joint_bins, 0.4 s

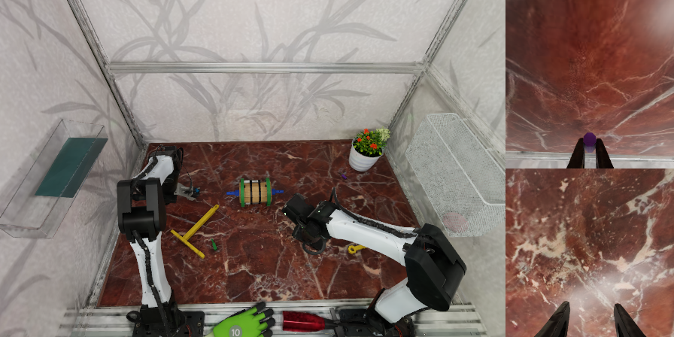R joints 44 91 59 -51 14 73, 237 -129 65, 25 -9 -96, -48 -87 -5, 41. L joints 4 125 96 -61 -19 87, 409 386 32, -3 32 -95, -99 -11 -1, 10. Camera -124 66 885, 63 -1 -78, -1 -100 1

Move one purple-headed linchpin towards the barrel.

90 118 124 116 106 119 112 128 130 127 130 128 127 11
